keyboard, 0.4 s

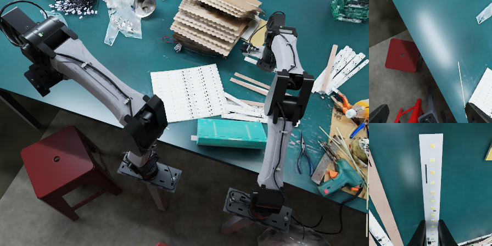R 340 830 684, 18 94 28, 47 -33 82, 17. L -329 582 439, -30 88 36, 74 -2 67, 92. Camera 885, 1 89 45, 100 -1 0

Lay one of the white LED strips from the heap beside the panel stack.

R> d5 f16 w9 x3
